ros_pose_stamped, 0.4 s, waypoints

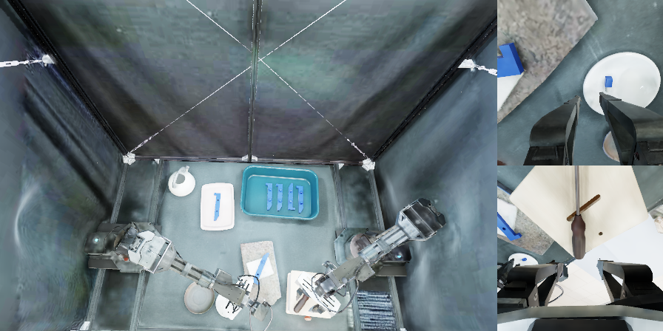R -204 -196 174, -27 24 -93, -67 -75 0, 46. L -175 40 51, 4 2 -100, -87 49 -2, 18. Camera -219 19 1258, 45 -1 -89, 2 -100 2
right_pose: {position: {x: -0.2038, y: -0.1961, z: 0.1736}, orientation: {x: -0.918, y: 0.351, z: 0.174, w: 0.064}}
right_gripper: {position: 0.0456}
left_pose: {position: {x: -0.1751, y: 0.0399, z: 0.0512}, orientation: {x: -0.504, y: 0.863, z: 0.001, w: 0.023}}
left_gripper: {position: 0.0185}

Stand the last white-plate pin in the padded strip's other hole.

right_pose: {position: {x: -0.2037, y: -0.1962, z: 0.1735}, orientation: {x: -0.918, y: 0.351, z: 0.174, w: 0.064}}
left_pose: {position: {x: -0.1991, y: 0.0509, z: 0.0369}, orientation: {x: -0.462, y: 0.870, z: 0.084, w: 0.153}}
left_gripper: {position: 0.0181}
